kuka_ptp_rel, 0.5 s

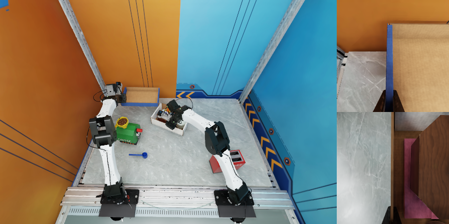R joints 36 138 119 -48 -12 -27, 433 53 60, 19 40 -90, 91 -42 0, 2. L joints 11 135 118 -23 9 7, 636 400 140, 77 0 -63, 0 -100 0, 9. Camera -123 40 882, 64 1 -77, 1 -100 0

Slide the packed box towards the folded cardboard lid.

R: PTP_REL {A1 -0.37, A2 -0.17, A3 -0.31, A4 0.14, A5 -0.03, A6 -0.16}
R: GRIP(0.0)
L: PTP_REL {A1 0.08, A2 0.30, A3 0.56, A4 -0.25, A5 0.06, A6 0.06}
L: GRIP(0.0)
